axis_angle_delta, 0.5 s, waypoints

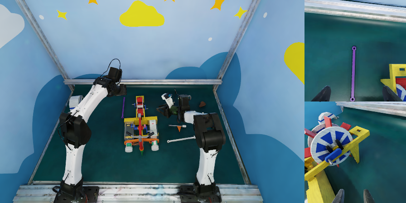R 471 -116 89, 41 83 -37, 80 -53 -28, 26. L 540 145 177, 57 -1 -82, 8 -99 6, 70. Camera -99 -61 871, 63 -1 -78, -1 -100 0

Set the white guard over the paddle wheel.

right position: 0.0 0.0 0.0; gripper: 2.6
left position: 2.7 7.1 -0.1; rotation: -0.10 -0.95 -0.31 4.7; gripper: 7.0
